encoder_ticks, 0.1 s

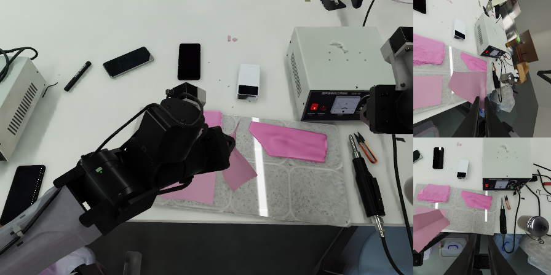R joints -13 75 99 -83 -7 -12, 276 -270 322, 51 2 -86, 2 -100 -1, 21. L joints -46 65 59 -27 2 -52, 251 -30 260, 56 -61 -56, -15 -74 66, 8. Camera 1 3 701, 51 1 -86, 2 -100 0
1899,2903,3178,1099,1971,1911,21,1526,2784,2717,1738,2073,1455,8

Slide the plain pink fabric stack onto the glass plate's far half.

1899,2903,3177,1099,1971,1911,22,1550,2758,2705,1715,2112,1482,0
